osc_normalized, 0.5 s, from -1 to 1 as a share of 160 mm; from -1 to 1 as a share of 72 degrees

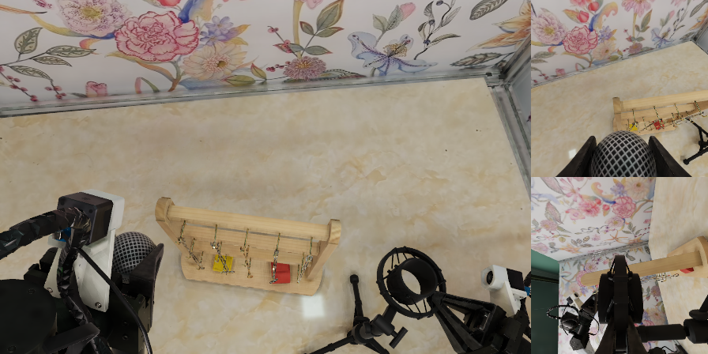R 281 -241 171, 69 72 3, -14 19 -97, 9. L 346 128 343, 77 -28 -58, -35 -94 -1, 51. Camera 233 -2 766, 39 -3 -92, -9 -100 -1

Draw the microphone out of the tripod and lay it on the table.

[0.104, -0.199, 0.284, -0.001, -0.002, -0.103, 1.00, 0.164, 0.793, -0.355, 0.031, 0.123, 0.174, 0.14]
